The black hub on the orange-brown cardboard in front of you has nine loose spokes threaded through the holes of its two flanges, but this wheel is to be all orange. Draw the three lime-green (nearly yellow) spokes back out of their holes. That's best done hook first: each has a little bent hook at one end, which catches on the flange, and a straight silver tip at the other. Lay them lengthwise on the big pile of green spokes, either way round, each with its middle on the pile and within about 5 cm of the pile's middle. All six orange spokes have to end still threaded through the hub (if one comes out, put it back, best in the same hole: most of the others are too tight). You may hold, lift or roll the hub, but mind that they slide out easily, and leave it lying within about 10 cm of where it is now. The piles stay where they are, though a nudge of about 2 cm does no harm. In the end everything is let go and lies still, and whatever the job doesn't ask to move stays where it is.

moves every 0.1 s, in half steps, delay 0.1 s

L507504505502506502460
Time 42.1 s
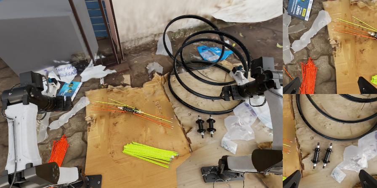C550 R605635359498589546600499508094 L401635346496589546600499510095

L513508510504512503460
L523516520501522504460
L534518526501530504461
L547522536503540505470
L554530543503548505489
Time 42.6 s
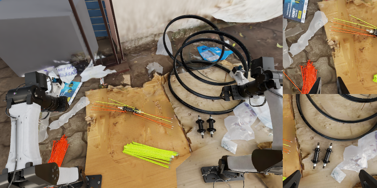C550 R605635359498589546600499508094 L405638349500589546600502498017

L557538548501552504500
L559536550503554505500
L561536548505554505500
L561534548505556505500
L563534547505556505500
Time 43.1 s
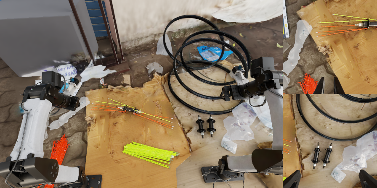C550 R605635359498589546600499508094 L416645357511589543594505467017

L561536548505556505500
L564538545505556505500
L564538543505556505500
L564538541505556505500
L565538539503556505500
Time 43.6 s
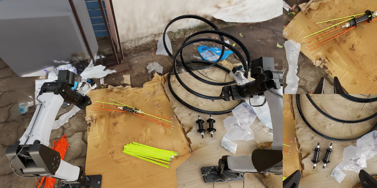C550 R605635359498589546600499508094 L426653365521590539578509438017

L565538539503558505500
L567536539504558503500
L569528539508558501500
L569524539508558501500
L569524535508558501500
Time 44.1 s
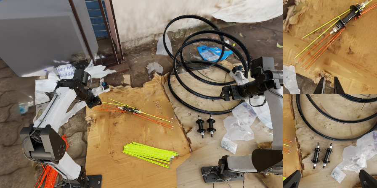C550 R605635359498589546600499508094 L438662372528591529552511415017

L569526535508558501500
L568530529506556501500
L569532527504556501500
L569534525504558501500
L570536521504558501500
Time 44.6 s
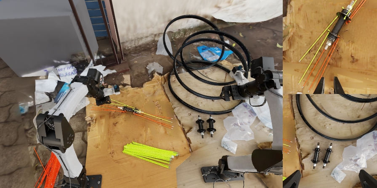C550 R605635359498589546600499508094 L449670379533592521521515403017

L549524508500542500500
L546522503500538500500
L543520499498536500500
L545522499498536500500
L536520492494528497500
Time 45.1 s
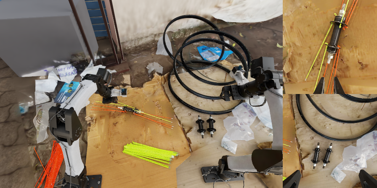C550 R605635359498589546600499508094 L458675383535592516497518402017

L530520487492524497500
L526514488494522497500
L526514490494520497500
L528516488494520497500
L527516486492518499500
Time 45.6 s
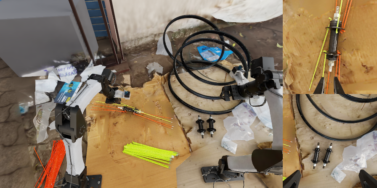C550 R605635359498589546600499508094 L461678384535593512485519403017

L525514486492518499500
L524514488492516497500
L519512485492514497500
L515510484492510497500
L512506486492506497500
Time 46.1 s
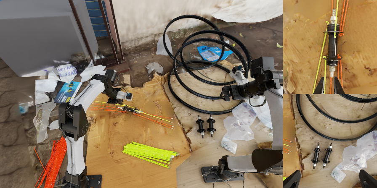C550 R605635359498589546600499508094 L464680384535593510478519404017

L512504486490504496500
L512504486490504496500
L510504487490504496500
L510506485490504496500
L510506485490504496500
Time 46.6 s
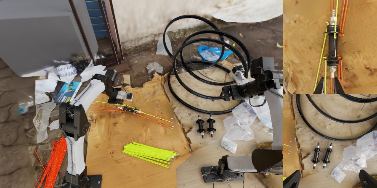C550 R605635359498589546600499508094 L464680384535593510477519405017

L510506485490504496500
L510506485490504496500
L510506485490504496500
L510504485492504497500
L510504485492504497500
L508504487492504497500
L508504487492502497500
L506504489492502497500
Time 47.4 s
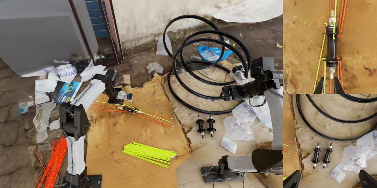C550 R605635359498589546600499508094 L464680384535593509476518405017

L506504489494502497500
L506504491494502497500
L506504491494502497500
L508504491494502497500
L508502491494502497500
L506504491494502497500
L506504491494502497500
L506504491494502497500
L506504491494502497500
L522518487494502497500
L539532486494502497500
L551548484
L553556486
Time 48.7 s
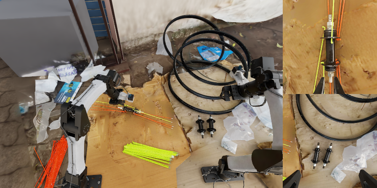C550 R605635359498589546600499508094 L469683381536593506473517405017

L542548492
L533538499498494498500
L526530502500492498500
L522530501500494498500
L520530499498494500500
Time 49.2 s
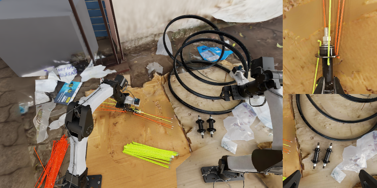C550 R605635359498589546600499508094 L476689380537593506473517405017

L516528501
L514526500498494502500
L512524500
L512524498
L511524498
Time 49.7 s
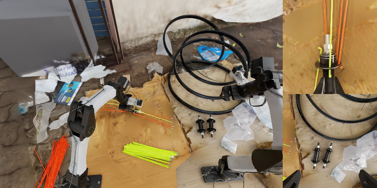C550 R605635359498589546600499508094 L480691380538592506473517405017

L504522499
L498520498498494502500
L494516499498494502500
L494514499
L496510501
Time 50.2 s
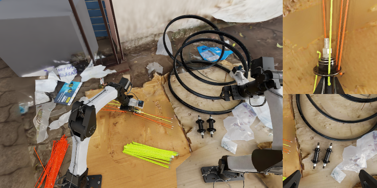C550 R605635359498589546600499508094 L481693379538592505473516405017

L496510501
L496510501
L496510501
L494510501
L496510501
L496510499
L496510499
L494510501
L494510499
L494510499
L496510499
L494510499
L494510499
L494510499
L494510499
L494510499
L494510499
L494510499
L496508499
L498504502
hold
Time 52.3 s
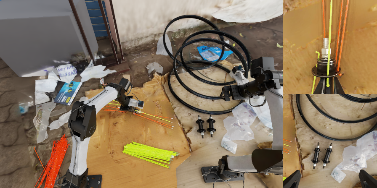C550 R605635359498589546600499508094 L481694379538592505475515404017

hold
L498502502502500502495
L498502502502500502495
L498502502502500502494
L496502501500500502495
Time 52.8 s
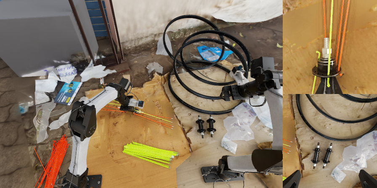C550 R605635359498589546600499508094 L481694379538592505475516404010

L496502501500500502495
L498502500500500502495
hold
hold
hold
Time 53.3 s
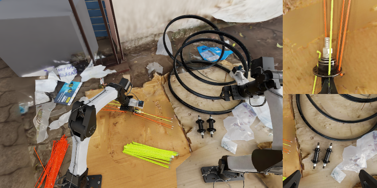C550 R605635359498589546600499508094 L481694380538592506475516404003

hold
L496502499500500502506
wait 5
L483486505504490499508
L470470511507482495500
L463470504509470493500
L455468505509458491500
L453468503511452492500
L458468508514448490500
L458466511518454491500
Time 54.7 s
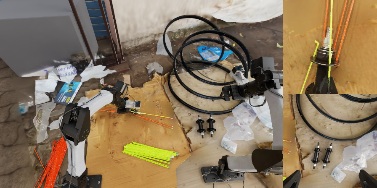C550 R605635359498589546600499508094 L474694375537592513495516401003

L453462515518460491500
L444458519516474490500
L443456515511486492500
L440460519498492489500
L440466519483494489500
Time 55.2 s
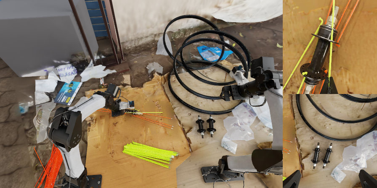C550 R605635359498589546600499508094 L463694374536591519512515402003

L437466514476498486500
L442474507470500483500
L438488484475506482500
L436496468483512481500
L450494470491512482500
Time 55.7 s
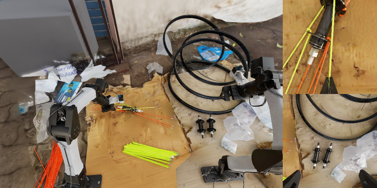C550 R605635359498589546600499508094 L447692377539592507518500402003

L446492483499512484500
L442490493503514482500
L443490499505514483500
L436490498504512485500
L436484498506512487500
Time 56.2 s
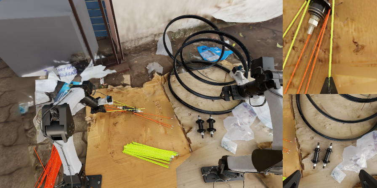C550 R605635359498589546600499508094 L432693375544590505515498401003

L440478496506510489500
L436478496506510489500
L432480493506508491500
L435482492504508490500
L438460482505510493500
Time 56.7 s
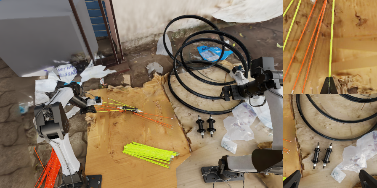C550 R605635359498589546600499508094 L415693375544590506514499401003

L441440474507512495500
L491440456505514495500
L534450441503516494500
L568454430503516496500
L561456449505514497500
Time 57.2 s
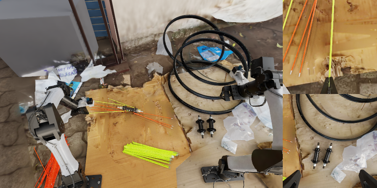C550 R605635359498589546600499508094 L412689367545589502510498400002

L560460457509512497500
L560468457507508497500
L567474446505508497500
L575470449509508497500
L576472453511508496500
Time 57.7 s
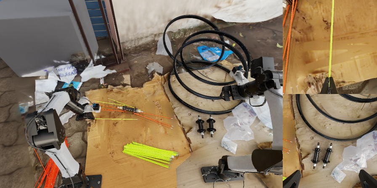C550 R605635359498589546600499508094 L424686357545589498500497400002

L574476457509506495500
L574480457509506495500
L576484457509506495500
L576484457509504495500
L575486459507504495500
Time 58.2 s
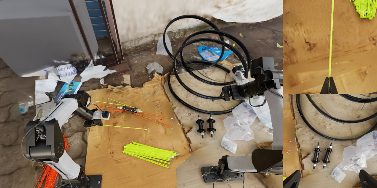C550 R605635359498589546600499508094 L439686346544590495492498400002

L575490461507504495500
L573494461505504495500
L573498459505504495500
L573500461507502495500
L573500463507502495500
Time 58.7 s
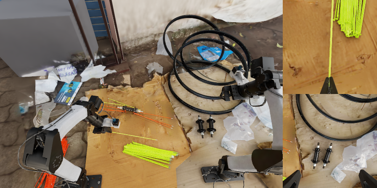C550 R605635359498589546600499508094 L453689335543590490485497401002

L572504465507502495500
L572508469507502493500
L568510470507500493500
L551502484507498493500
L541502494507498493500
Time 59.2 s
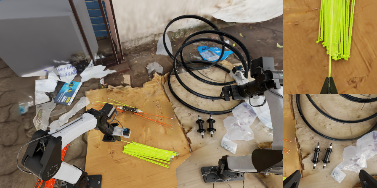C550 R605635359498589546600499508094 L466694326541590487479495402002

L533506499508498491500
L529512497507500493500
L527514494505500495500
L527510498505500495500
L522508500505500493500
